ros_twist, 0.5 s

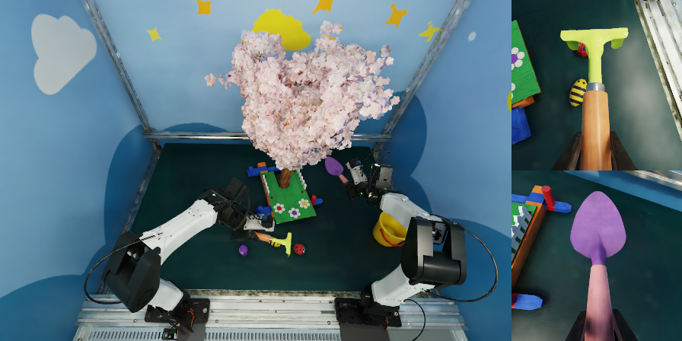R 434 -321 114, 72 17 -68, 31 -94 10, 22. L 204 52 128, -9 -61 -79, -98 17 -2, 22. Camera -126 62 870, 64 0 -77, 1 -100 1

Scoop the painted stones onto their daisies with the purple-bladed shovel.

right_twist: {linear: {x: -0.116, y: 0.002, z: 0.050}, angular: {x: -0.09, y: 0.17, z: 0.44}}
right_gripper: {position: 0.000}
left_twist: {linear: {x: 0.019, y: -0.051, z: -0.040}, angular: {x: 0.10, y: -0.01, z: -0.04}}
left_gripper: {position: 0.000}
